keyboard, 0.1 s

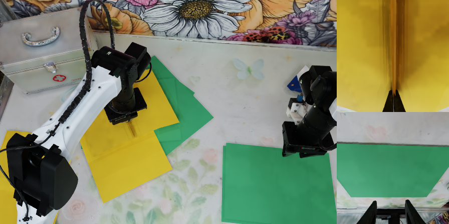R 312 665 176, -2 97 -25, 100 0 -8, 40. L -119 701 285, -5 100 -7, 91 7 42, 3. Camera 772, 0 92 40, 100 0 0

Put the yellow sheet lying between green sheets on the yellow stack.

L> x3
